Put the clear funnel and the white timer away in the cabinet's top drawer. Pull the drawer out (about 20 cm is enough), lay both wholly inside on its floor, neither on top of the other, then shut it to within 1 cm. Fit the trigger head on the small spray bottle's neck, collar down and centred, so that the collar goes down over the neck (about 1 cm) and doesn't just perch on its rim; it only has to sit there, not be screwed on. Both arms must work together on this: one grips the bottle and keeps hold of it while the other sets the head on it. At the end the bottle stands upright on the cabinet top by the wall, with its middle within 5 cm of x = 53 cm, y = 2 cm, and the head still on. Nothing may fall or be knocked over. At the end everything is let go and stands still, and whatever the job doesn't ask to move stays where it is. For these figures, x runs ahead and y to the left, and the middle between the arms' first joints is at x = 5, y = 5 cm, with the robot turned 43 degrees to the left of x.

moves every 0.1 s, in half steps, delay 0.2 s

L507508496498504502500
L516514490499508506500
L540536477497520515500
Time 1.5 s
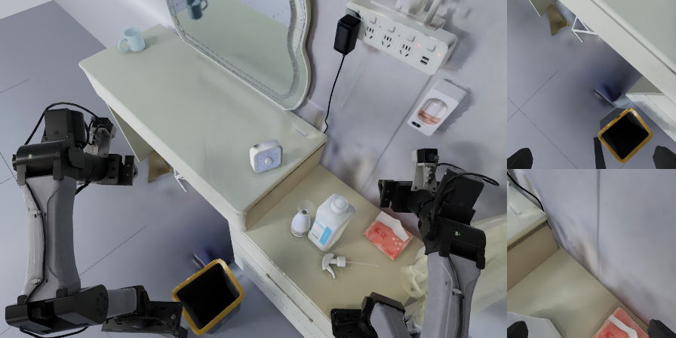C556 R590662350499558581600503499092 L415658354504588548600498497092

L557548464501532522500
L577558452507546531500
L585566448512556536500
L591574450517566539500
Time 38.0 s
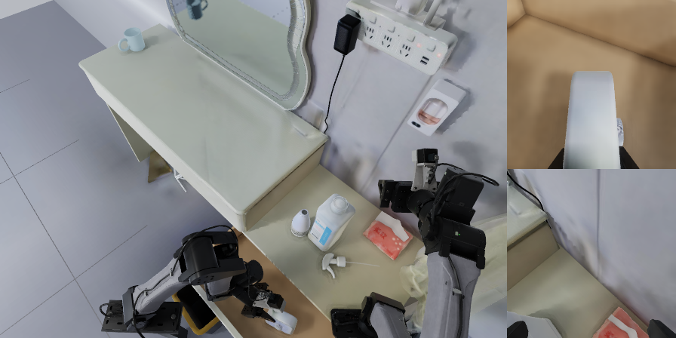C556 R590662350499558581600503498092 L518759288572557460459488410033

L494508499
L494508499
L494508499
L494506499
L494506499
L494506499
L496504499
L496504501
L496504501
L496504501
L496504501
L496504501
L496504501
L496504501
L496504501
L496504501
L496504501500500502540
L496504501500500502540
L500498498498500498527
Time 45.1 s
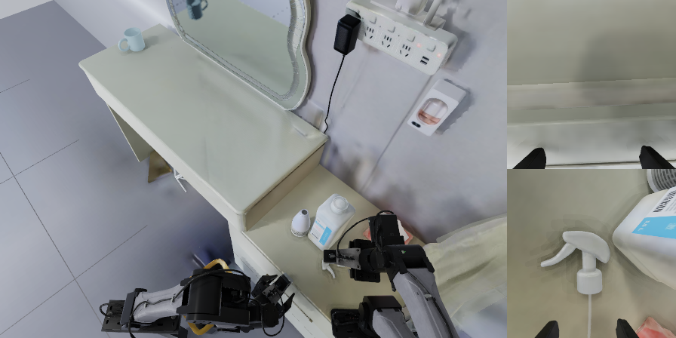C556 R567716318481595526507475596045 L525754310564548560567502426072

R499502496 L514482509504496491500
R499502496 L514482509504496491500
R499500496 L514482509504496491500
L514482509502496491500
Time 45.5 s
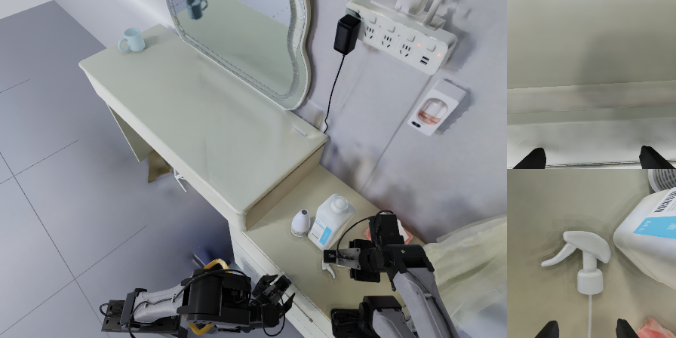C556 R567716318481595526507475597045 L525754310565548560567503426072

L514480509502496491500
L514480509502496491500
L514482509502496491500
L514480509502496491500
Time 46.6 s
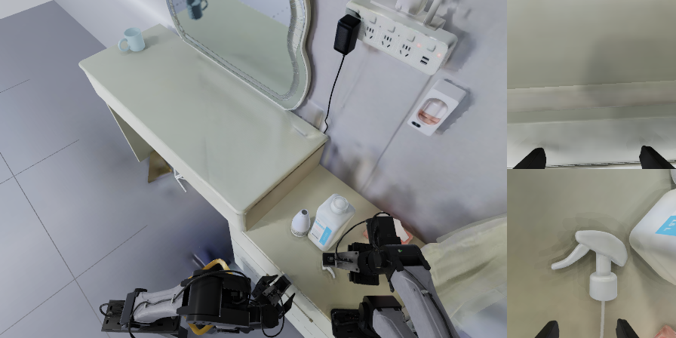C556 R567723315481596519507482598045 L523752307566546560566503425072

R488528548516502500500 L452352558514510478500
R490522545518502500500 L473362588520512479500
R493526530512504499500 L500402609521518483506
R496530517506504499500 L520432612520524487506
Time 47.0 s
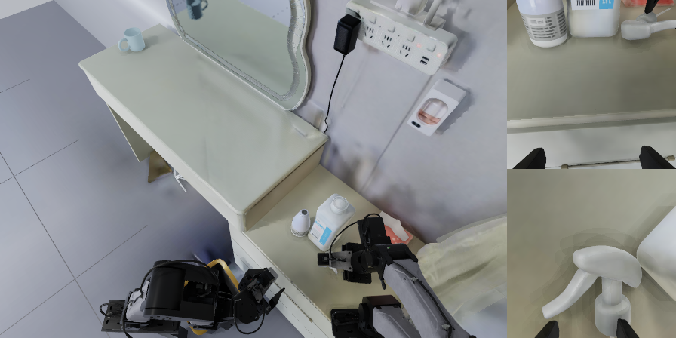C556 R565728320480595523505478597045 L515729315572534561565499424072

R498524509 L538462596514532489500
R499514504 L558476575511538487500
R499502513505502497500 L554498537506540492500
R499500513505502497500 L541510509502536498500
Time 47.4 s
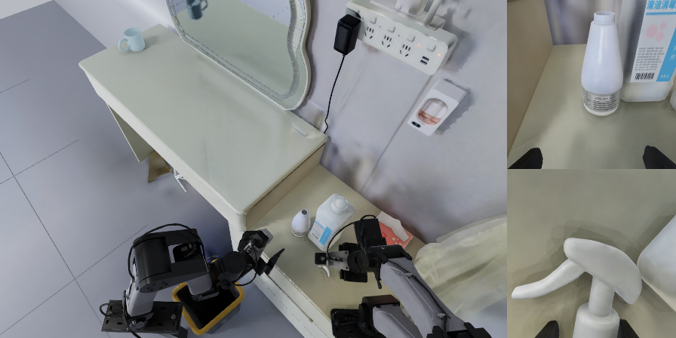C556 R565733320480596521506479598045 L517719339575521562564500423077

R499500515505502497500 L526508486500528500500
R499500515506502499500 L516506480498520500500
R499498515506502499500 L510508479496514501500
R499498515508502498500 L504510483497510503500
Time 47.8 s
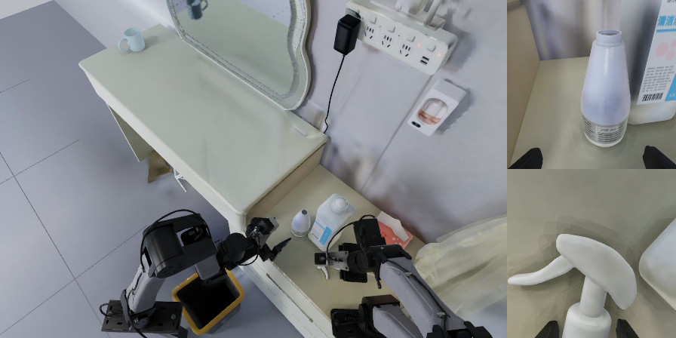C556 R565733320481596521506479598045 L522719342583518553554501416077

R499498515508502498500 L503510487497506503500
R499498515508502498500 L501510487497504503500
R499500515506502499500 L500510490
R499500513506502499500 L498510492
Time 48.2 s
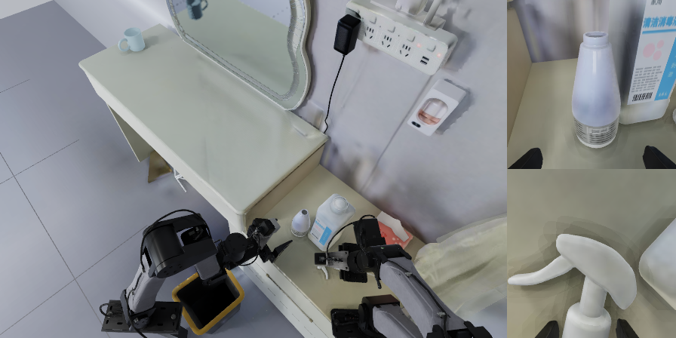C556 R565733320481596521506479598045 L523719341584518551552501414077

R499500515506502499500 L497510497
R499498515506502499500 L497510497
R499498515506502499500 L497510497
R499498515508502498500 L495510497
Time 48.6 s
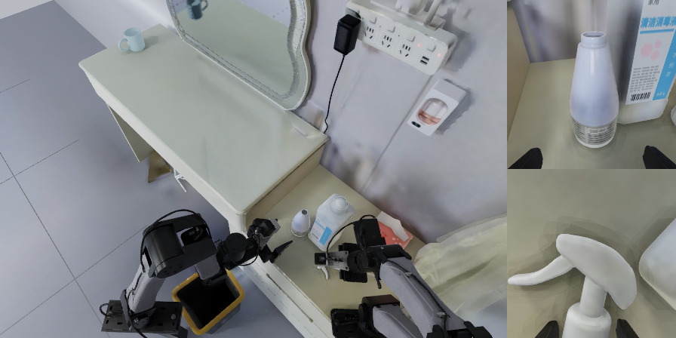C556 R565733320481596521506479598045 L523719341584518550551501414077

R499498515508502498500 L495510497
R499498515506502499500 L497510497
R499500515506502499500 L497510497
R499500515506502499500 L498508498
R499498515508502498500 L498508498
R499498515508502498500 L498506498
R499498515506502499500 L498506498
R499500515506502499500 L500504500
R499500515506502499500
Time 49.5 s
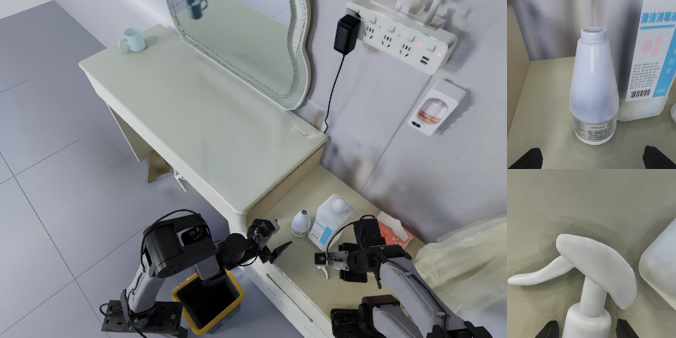C556 R565733320481596521506479598045 L522720341584519550551501414077

R499498515508502498500
R499498515508502498500
R499498515508502498500
R499500515506502499500
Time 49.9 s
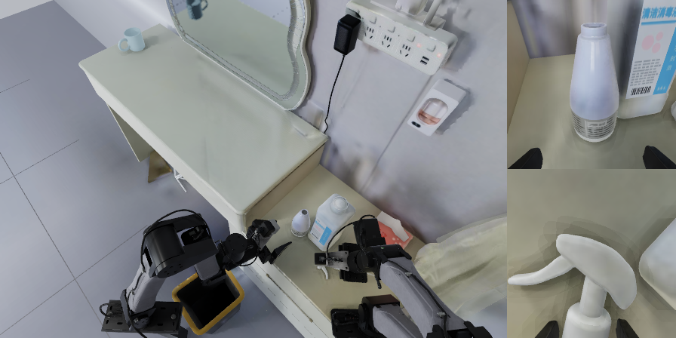C556 R565733320481596521506479598045 L522720340584520550551500414077

R499500513506502499500
R495496507504508499500
R492490502504512501500
R488490501506518501500
R487490505508524500500
R489494507508524500500
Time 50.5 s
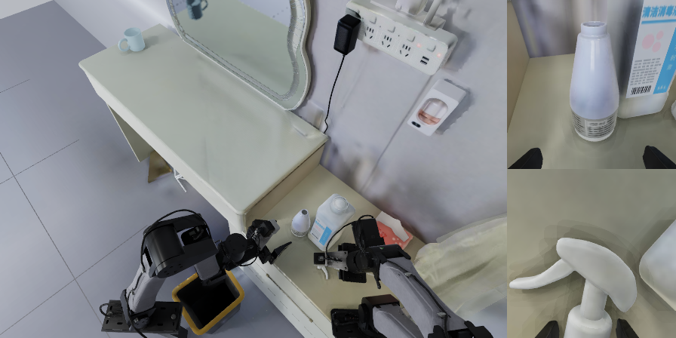C556 R563732320480595522508479597045 L522721340584520550551500414077

R495498507508526498500
R500500510508520498500
R503498512508514498500
R504496516508510498500
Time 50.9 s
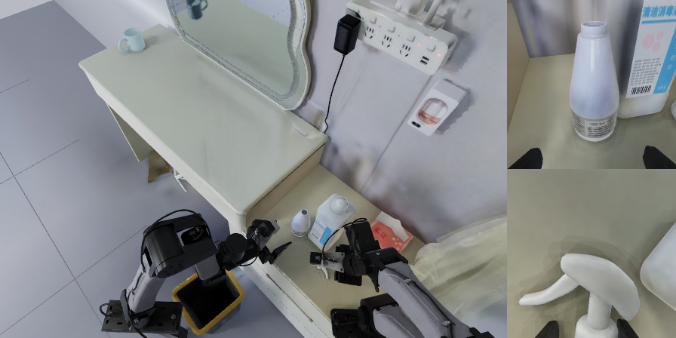C556 R561732318482596523516479597045 L522721340584520550551500414077

R502494516510508498500
R502494516510506498500
R502494516510506498500
R502494516510504498500
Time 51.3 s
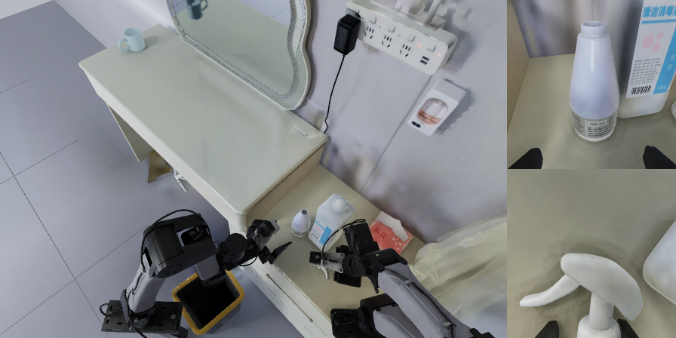C556 R562733318483596524518480596045 L522721340584520550551500414077

R500494516510504500500
R499496515508502500500
R498496511
R499498504
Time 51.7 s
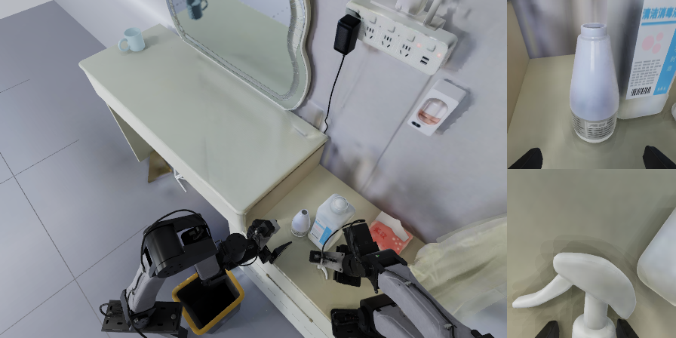C556 R562732320484595527520476595045 L523720341584520550551500414077

hold
hold
hold
hold
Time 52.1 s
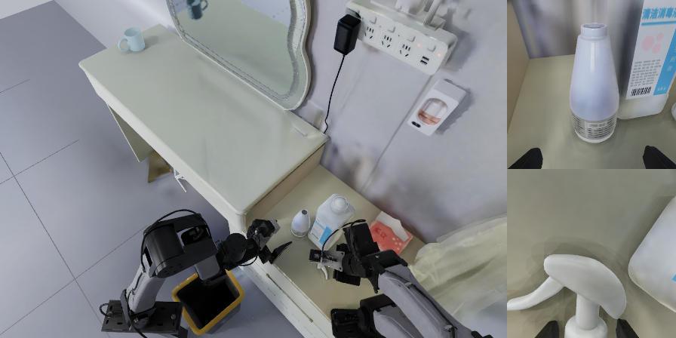C556 R562732320484595528520475595045 L523720341584520550551500414077

R500500498498500500495
R500500500498500500495
R500500500498500500490
R500500500498500500490
R500500500498500500490
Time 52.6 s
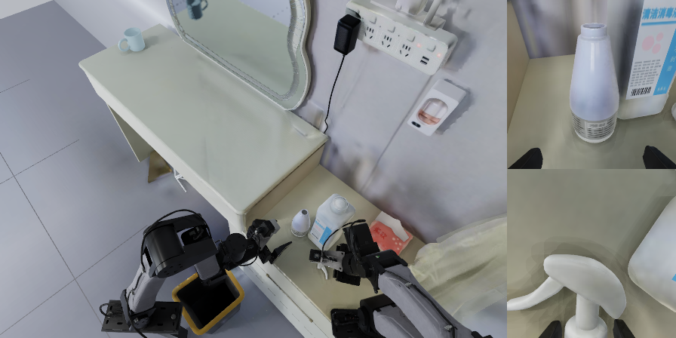C556 R562732320484595528520475595038 L523720341584520550551500414077

R500500500500500500490
R498500500500498500490
R498500500500498500495
R500500500500500500495
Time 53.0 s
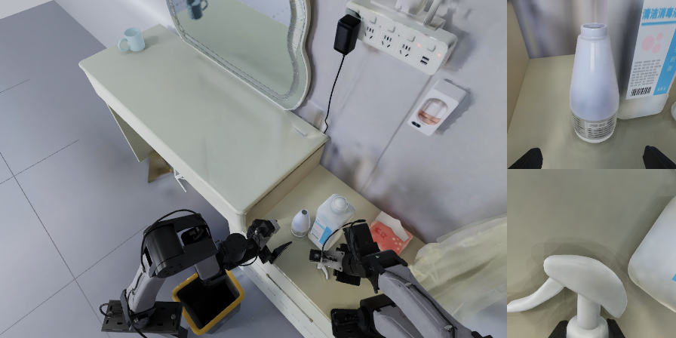C556 R562732320484595528520475595029 L523720341584520550551500414077

R502486498500500500495
R503476493500500500505
R507450484
R510424479
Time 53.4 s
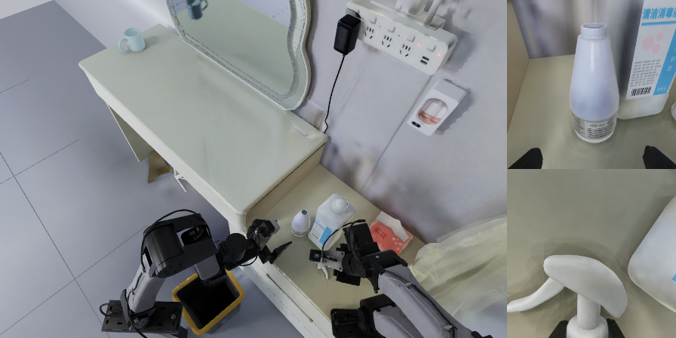C556 R562732320484595528520475595029 L523720341584520550551500414077

R505402470500504510500
R500398457498508517500
R473404443495516540500 L509500504500504500500
R446408436493522561500 L519502510498508500500
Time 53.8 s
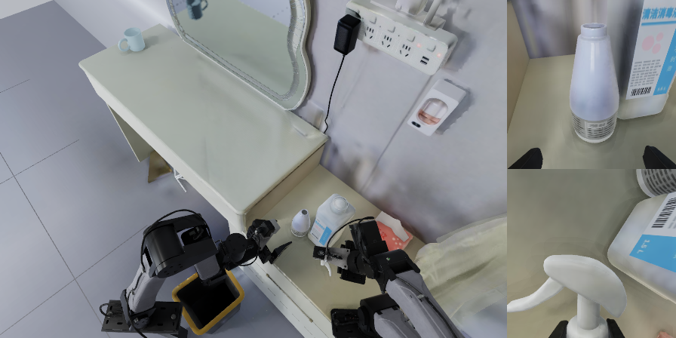C556 R563718320482592534524471593029 L523720341584520550551500414078

R422408446491524578500 L533506519496512501495
R409404461491520588500 L538514524495514503495
R399394482497512595500 L534524525495514505493
R394384495502506598500 L530528522494512508500
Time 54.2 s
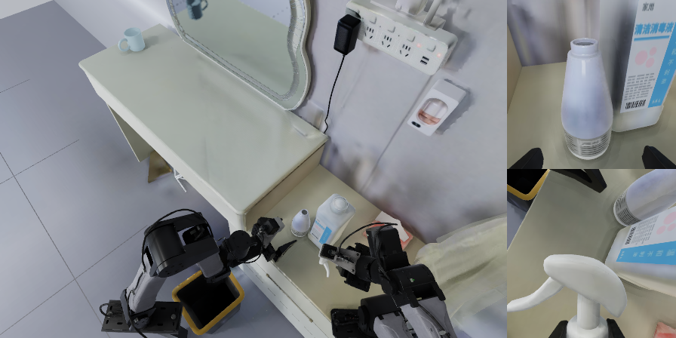C556 R555705314459582539540477589029 L528718342587517546547499412074

R392368514513496600500 L524528517495512507500
R391358527519488600500 L524524515495510507500
R398360531523480593500 L520522514497508507500
R407362532526474586500 L518522514497504507500
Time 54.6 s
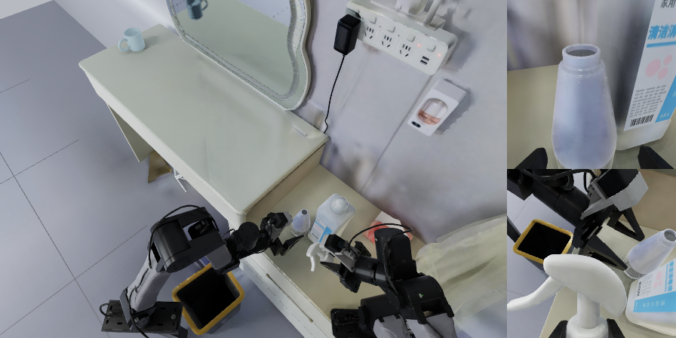C556 R542691315430557543550495587029 L534720345589518541542498409070

R421360530530472577500 L513522513499502506500
R431364530532470569500 L511522512499502506500
R442372524532468560500 L506520509
R448378516535468554500 L499516506
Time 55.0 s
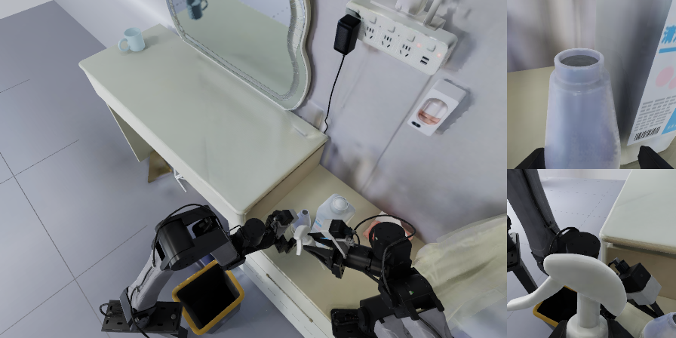C556 R530677320411524539541505591029 L538721347590519540541497409070

R457382510538470549500 L497514505
R462384505541470546500 L495514505
R471398498538474541500 L495514505
R478410493537478535500 L495514503
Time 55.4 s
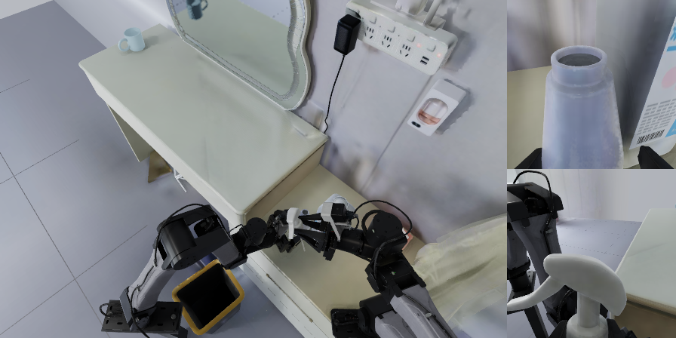C556 R523665326404500529529504596029 L538721347590519540541497409070

R490430482530484524500 L497512503
R497448478524490517500 L497508505
R501462479517494511500 L497504505
R500478484512496508500 L499500504
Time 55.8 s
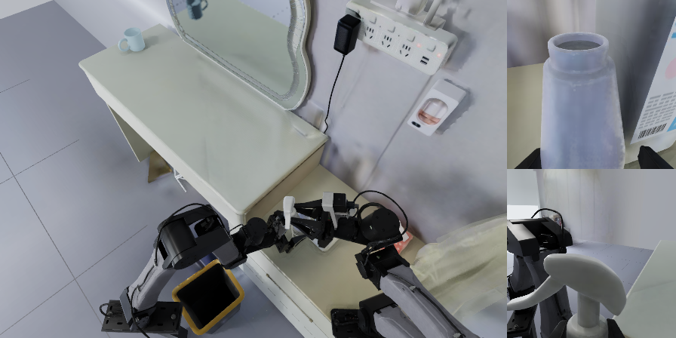C556 R520657327403487521521497598029 L538723347590521539540498408070

R499486488507496505500
R500488490505498505500
R500492492
R499496496
